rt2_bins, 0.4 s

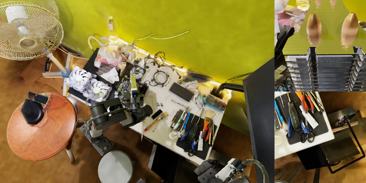R 272 -262 313, 47 2 -88, 0 -100 -2, 93. L 333 263 60, 55 81 -20, 82 -57 -3, 60. Camera 102 -20 1020, 24 26 -93, 73 -68 0

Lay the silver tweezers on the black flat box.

0 128 128 128 128 128 128 0 117 112 137 127 130 109 91
